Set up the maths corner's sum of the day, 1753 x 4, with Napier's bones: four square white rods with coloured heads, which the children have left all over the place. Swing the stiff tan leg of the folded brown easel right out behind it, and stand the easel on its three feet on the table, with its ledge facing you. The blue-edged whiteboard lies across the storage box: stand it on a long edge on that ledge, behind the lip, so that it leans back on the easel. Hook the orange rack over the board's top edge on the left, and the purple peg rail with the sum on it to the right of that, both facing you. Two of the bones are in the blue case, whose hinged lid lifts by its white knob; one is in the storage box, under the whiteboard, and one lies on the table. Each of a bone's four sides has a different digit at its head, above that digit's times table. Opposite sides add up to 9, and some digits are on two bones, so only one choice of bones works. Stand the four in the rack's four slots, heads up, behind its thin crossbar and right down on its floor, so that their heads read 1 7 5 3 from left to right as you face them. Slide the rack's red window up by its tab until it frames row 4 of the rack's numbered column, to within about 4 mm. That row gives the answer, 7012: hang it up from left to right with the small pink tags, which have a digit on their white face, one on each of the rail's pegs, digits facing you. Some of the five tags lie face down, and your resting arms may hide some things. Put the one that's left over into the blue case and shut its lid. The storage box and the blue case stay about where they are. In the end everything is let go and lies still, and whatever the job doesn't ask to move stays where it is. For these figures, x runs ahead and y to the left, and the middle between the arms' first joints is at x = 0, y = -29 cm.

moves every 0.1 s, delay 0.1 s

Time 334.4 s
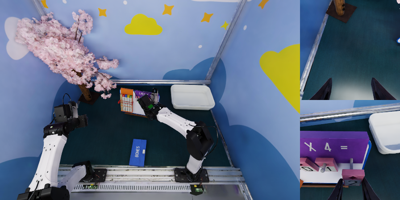C551 R510676386516560578598501479028 L397672353487575564598501518063

R498504505
R498504505
R498504504
R498504503
R498504502
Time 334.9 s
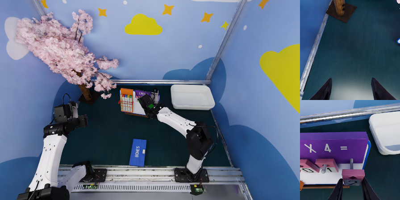C551 R510676387516560579598502479028 L397672353487575564598501518063

R498503501
R499502500
hold
R500499498
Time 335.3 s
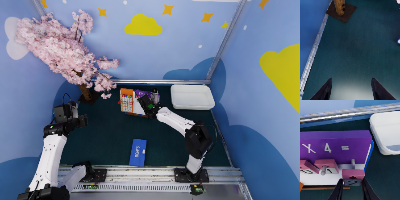C551 R510677388516560578598502479028 L397672353487575564598501518063

R500499498
R500499498
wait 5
R501500502
R502501506500498499490
R503501509
R503502513500497500490
R502502510
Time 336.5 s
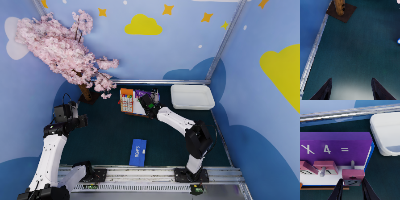C551 R510677389515560578598501480028 L397672353487576564598501518063

R500502508
R500502506
R500502505
R500502505
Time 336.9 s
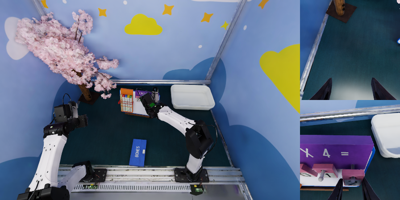C551 R510677390514561578598501482028 L397672353487576564598501518063

R500502505
R500502504
R500502503
R500502502
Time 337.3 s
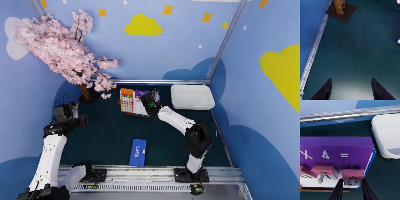C551 R510677391514560579598501482028 L397672353487576564598501518063

hold
hold
hold
hold
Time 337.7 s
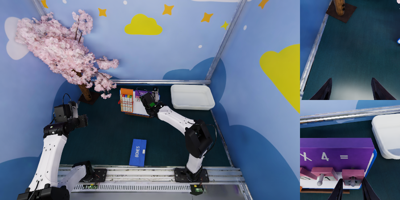C551 R510677391513560579598502482028 L397672353487576564598501518063

R501501499500501499514
R501501499500501499507
R501501499500501499506
hold
hold
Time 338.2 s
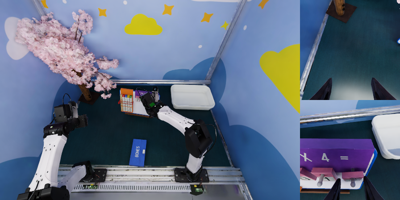C551 R510677391514560579598502482035 L397672353487576564598501518063

hold
hold
R498495491
R497489484
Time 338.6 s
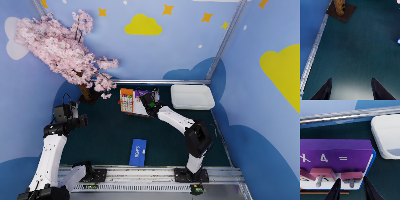C551 R511677391515560579598501481035 L397672353487576564598501518063

R498484478
R498477473500499502500
R512472471499497503500
R526472469497496503500
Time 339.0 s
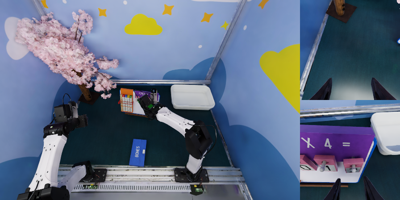C551 R510676386515561578598498482035 L397672353487576564598501518063

R546480464492494503509
R559492460487492501509
R570501459485492500512
R570505457485491501508
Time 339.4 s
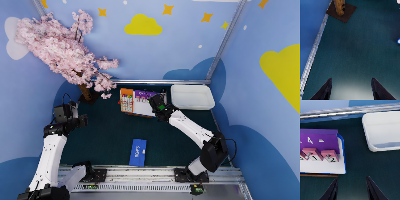C551 R525668377512565575599501484045 L397672353487576564598501518063

R568509458487491501511
R566511459488492502507
R563512461490494502505
R561512463492496502500
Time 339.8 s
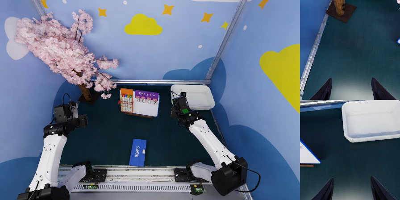C551 R552669366513572569598500481057 L397672353487576564598501518063

R553511466495497502500
R547510468497497501500
R530508475498495501500
R518506481499494501500
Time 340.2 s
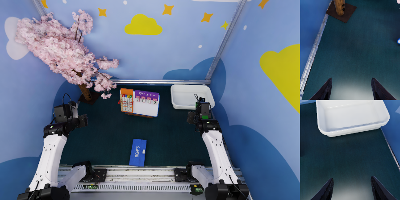C551 R575671356518574564596500473058 L397672353487576564598501518063

R502504489500492502500
R494504494500492502500
R491503496500493502500
R491503497500495502500
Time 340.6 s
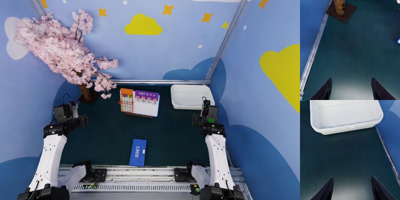C551 R579671353518574564597499475058 L397672353487576564598501518063

R492503496500496502500
R493503496500496502500
R494502497501497502500
R496501498
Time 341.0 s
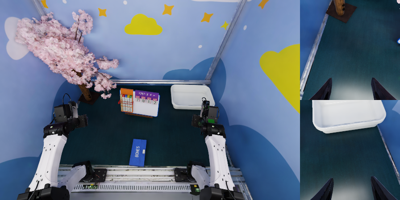C551 R578672352516575565597499477058 L397672353487576564598501518063

R498500499
hold
hold
hold
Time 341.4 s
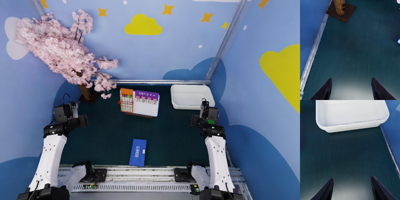C551 R577672352513575565598501479058 L397672353487576564598501518063

hold
hold
hold
hold
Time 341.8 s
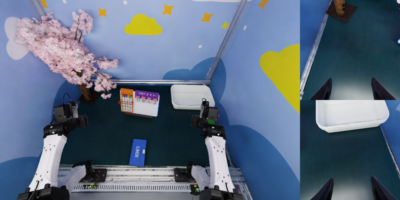C551 R577672352513575565598501479058 L397672353487576564598501518063

hold
hold
hold
hold
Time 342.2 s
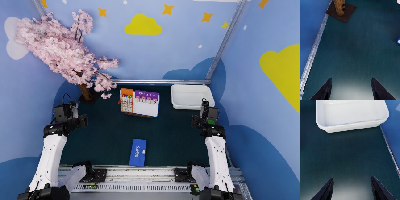C551 R577672352513575565598501479058 L397672353487576564598501518063

hold
hold
hold
hold
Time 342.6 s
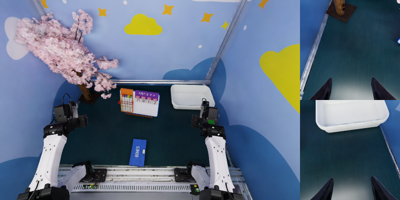C551 R577672352513575565598501479058 L397672353487576564598501518063

done
